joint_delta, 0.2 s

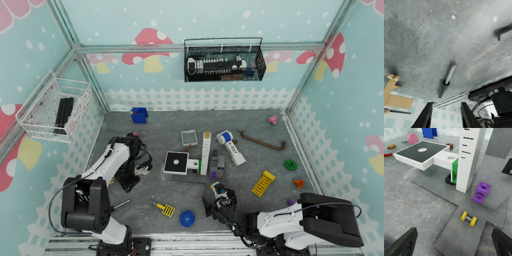R joints 75 82 15 33 43 26, 186 -47 71, 82 40 -42, 44 -90 -1, 95. L joints -6 89 64 -79 -13 42, 207 321 103, -23 24 -94, -75 -66 1, 39. Camera -121 48 892, 63 -1 -77, -1 -100 0

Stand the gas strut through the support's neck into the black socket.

L543441418530450606501
